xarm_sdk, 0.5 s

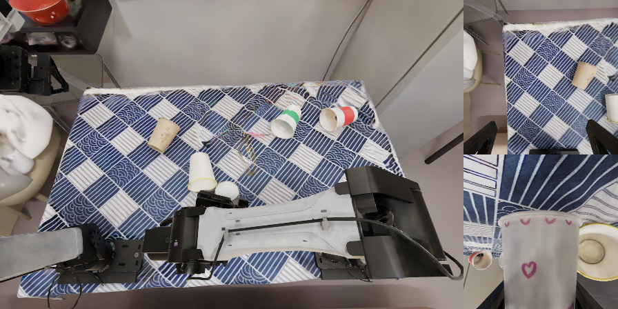R 122 5 84, 68 -19 -71, 25 97 -2, 62. L 273 353 297, 44 1 -90, -1 -100 -1, 95. Camera -33 -1 617, 45 -1 -89, -1 -100 1
right.set_servo_cartesian([121.9, 4.9, 84.5, -178.5, 44.5, 166.8])
right.set_gripper_position(561)
left.set_servo_cartesian([273.1, 353.4, 297.2, -179.3, -26.0, -0.9])
left.set_gripper_position(850)

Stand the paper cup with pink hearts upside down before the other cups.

right.set_servo_cartesian([121.9, 8.3, 67.9, -179.7, 44.3, 166.0])
right.set_gripper_position(531)
left.set_servo_cartesian([273.0, 353.4, 297.2, -179.3, -26.0, -0.8])
